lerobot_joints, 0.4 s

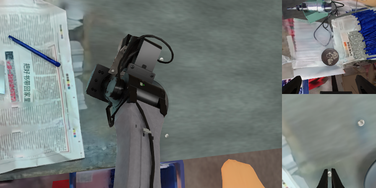R joints -11 130 99 -43 1 0, 484 -344 14, 26 -5 -97, -20 -98 0, 8. L joints 13 77 99 -85 6 11, 276 295 309, 45 0 -90, 0 -100 0, 92. Camera 333 -144 715, 19 -38 -91, 10 -91 40
{"right_j1.pos": -11.3, "right_j2.pos": 129.8, "right_j3.pos": 98.5, "right_j4.pos": -42.9, "right_j5.pos": 0.6, "right_j6.pos": -0.2, "right_grip.pos": 9, "left_j1.pos": 12.5, "left_j2.pos": 77.2, "left_j3.pos": 98.6, "left_j4.pos": -84.6, "left_j5.pos": 6.2, "left_j6.pos": 10.9, "left_grip.pos": 100}

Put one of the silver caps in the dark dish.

{"right_j1.pos": -11.3, "right_j2.pos": 124.7, "right_j3.pos": 96.8, "right_j4.pos": -43.2, "right_j5.pos": 0.9, "right_j6.pos": -0.2, "right_grip.pos": 0, "left_j1.pos": 12.5, "left_j2.pos": 77.2, "left_j3.pos": 98.6, "left_j4.pos": -84.6, "left_j5.pos": 6.2, "left_j6.pos": 10.9, "left_grip.pos": 100}
